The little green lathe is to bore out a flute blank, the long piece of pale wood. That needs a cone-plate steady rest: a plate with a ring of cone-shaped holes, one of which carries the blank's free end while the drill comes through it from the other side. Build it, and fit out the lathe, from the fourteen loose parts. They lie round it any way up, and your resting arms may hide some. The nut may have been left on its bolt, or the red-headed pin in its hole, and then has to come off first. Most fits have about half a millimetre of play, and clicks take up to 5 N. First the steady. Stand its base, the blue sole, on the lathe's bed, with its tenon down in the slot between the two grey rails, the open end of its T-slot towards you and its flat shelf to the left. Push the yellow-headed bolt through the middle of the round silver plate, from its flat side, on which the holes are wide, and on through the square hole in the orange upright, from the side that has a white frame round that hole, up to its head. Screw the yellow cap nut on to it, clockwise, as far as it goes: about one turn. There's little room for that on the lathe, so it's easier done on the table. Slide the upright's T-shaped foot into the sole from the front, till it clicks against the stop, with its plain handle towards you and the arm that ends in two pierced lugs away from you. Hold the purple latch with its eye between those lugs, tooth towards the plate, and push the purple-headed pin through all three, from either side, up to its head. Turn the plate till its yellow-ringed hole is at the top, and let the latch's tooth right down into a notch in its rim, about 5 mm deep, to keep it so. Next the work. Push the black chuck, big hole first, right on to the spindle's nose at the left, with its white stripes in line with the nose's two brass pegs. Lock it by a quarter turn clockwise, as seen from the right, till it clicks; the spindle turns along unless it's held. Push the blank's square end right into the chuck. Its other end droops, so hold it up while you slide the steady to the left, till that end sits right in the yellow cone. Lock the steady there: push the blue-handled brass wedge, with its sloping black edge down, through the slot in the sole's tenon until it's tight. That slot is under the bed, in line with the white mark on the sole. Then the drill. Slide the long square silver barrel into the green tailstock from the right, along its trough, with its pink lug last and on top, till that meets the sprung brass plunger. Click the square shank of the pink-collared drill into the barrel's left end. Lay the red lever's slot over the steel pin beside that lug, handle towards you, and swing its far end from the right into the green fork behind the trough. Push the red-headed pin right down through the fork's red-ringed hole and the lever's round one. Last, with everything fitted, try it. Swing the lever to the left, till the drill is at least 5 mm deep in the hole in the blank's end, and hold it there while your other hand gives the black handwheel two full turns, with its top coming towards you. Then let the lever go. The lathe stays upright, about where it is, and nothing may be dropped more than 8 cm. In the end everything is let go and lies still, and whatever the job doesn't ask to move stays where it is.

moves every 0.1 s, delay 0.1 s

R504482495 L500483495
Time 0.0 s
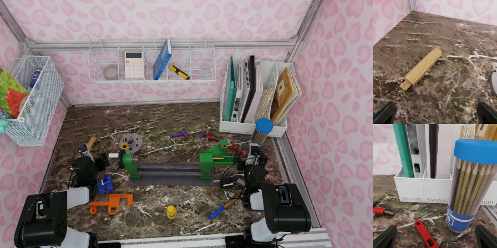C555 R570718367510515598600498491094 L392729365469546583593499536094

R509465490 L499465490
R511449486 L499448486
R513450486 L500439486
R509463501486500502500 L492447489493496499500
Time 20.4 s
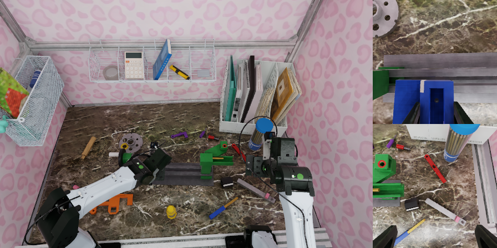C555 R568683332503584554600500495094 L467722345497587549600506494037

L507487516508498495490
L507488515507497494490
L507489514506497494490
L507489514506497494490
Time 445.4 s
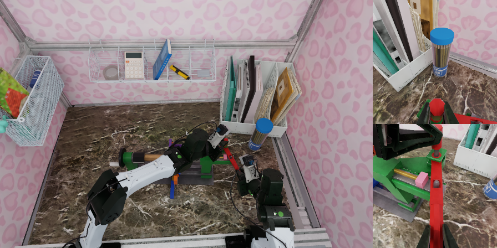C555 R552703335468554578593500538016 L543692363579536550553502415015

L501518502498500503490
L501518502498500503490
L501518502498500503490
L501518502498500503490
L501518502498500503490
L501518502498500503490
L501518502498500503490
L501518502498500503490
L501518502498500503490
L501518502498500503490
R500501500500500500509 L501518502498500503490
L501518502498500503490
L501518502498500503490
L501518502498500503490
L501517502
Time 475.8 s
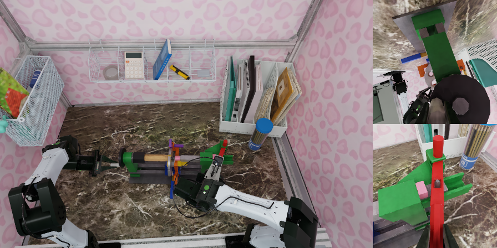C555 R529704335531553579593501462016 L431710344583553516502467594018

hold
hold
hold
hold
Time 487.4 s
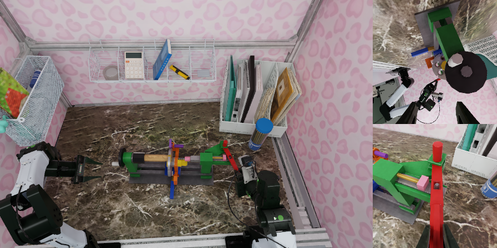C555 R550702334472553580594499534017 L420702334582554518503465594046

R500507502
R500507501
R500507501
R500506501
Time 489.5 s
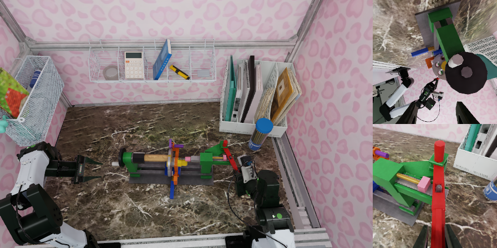C555 R550703335470552580593499536021 L420702334582554517503465594046

R502503497
R501503498
R501504498498501500508
R501504498498501500508
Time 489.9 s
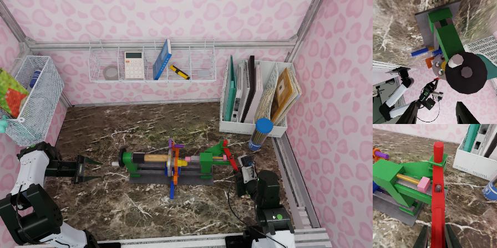C555 R550703334470552580594500535022 L420702334582554517503465594046

R501502499498500500506
hold
hold
R500498502
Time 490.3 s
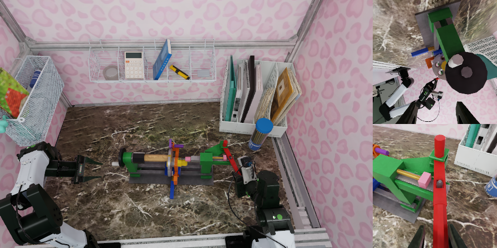C555 R550704333470554579594501535029 L420702334582554517503465594046

R501498502501500499514
R501497502501500499514
R501497502502500499508
R501497502
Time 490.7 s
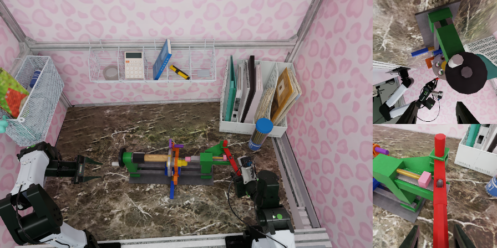C555 R550704333470554578594501535042 L420702334582554517503465594046

R501496501
R501496501
R501488498
R502480495
R503471491
R504468487
R502473484
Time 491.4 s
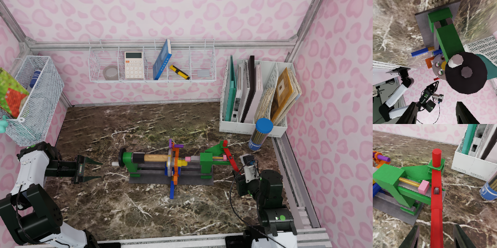C555 R551697333471551581594499534042 L420702334582554517503465594046

R501478484496499500500
R499491486495498500500
R498501490495498500500
R497509493494498501500
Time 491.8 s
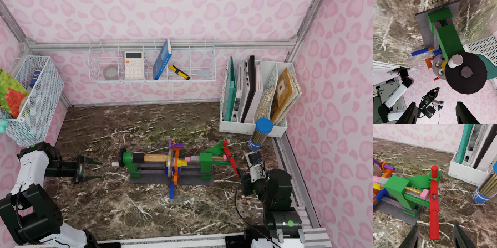C555 R552687331471549582594498534042 L420702334582554517503465594046

R497509495495498501500
R498507496496499501500
R498506497496499500500
R498505497
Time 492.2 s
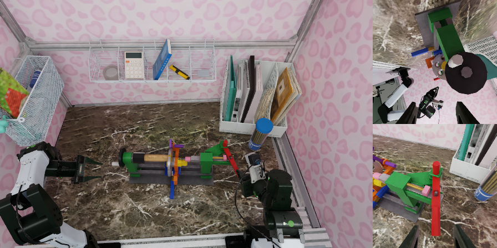C555 R552688330471551581594499535042 L420702334582554517503465594046

R499503498
hold
hold
R500498500
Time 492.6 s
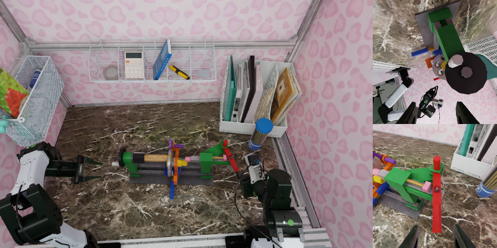C555 R552690329471554579594500535042 L420702334582554517503465594046

R500498501
hold
hold
hold
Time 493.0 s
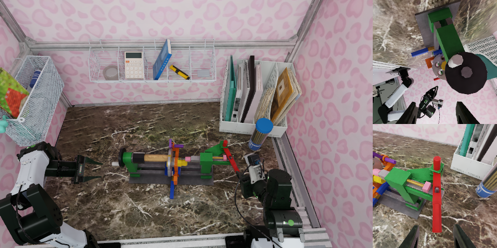C555 R552690329471554579594500535042 L420702334582554517503465594046

hold
hold
hold
hold
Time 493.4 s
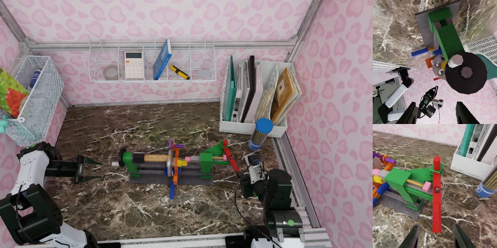C555 R552690329471554579594500535042 L420702334582554517503465594046

hold
hold
hold
hold
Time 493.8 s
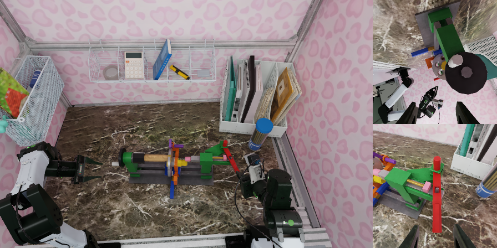C555 R552690329471554579594500535042 L420702334582554517503465594046

done
